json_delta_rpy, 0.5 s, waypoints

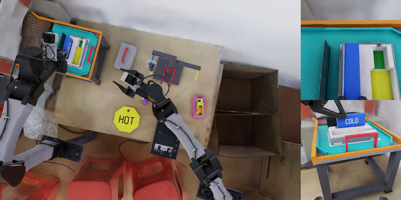R 395 190 194, 23 97 -10, 97 -23 0, 54. L 423 424 228, 73 3 -69, 4 -100 0, 16. Camera 290 26 1010, 6 2 -100, 28 -96 0

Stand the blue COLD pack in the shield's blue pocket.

{"right": {"rotation": {"roll": -0.1, "pitch": 0.1, "yaw": 0.0}}, "left": {"position": {"x": -0.6, "y": 0.4, "z": 1.5}, "rotation": {"roll": 1.6, "pitch": -2.6, "yaw": -0.1}, "grip": 0.00}}
